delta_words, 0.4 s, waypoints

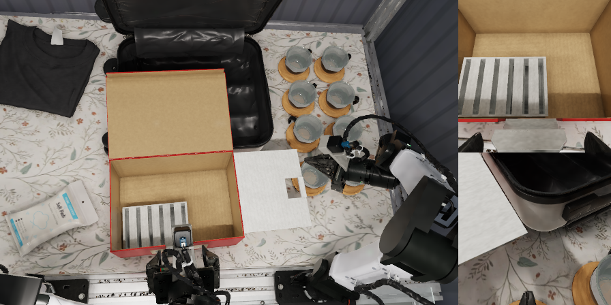R 290 791 292, -81 48 33, 38 1 93, 0. L -3 738 68, -9 71 70, 99 1 12, 82. Camera 886, 11 93 36, 99 -12 0

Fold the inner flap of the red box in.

R left 1 down 1 tipaway 0 L left 2 tipaway 0 close 4
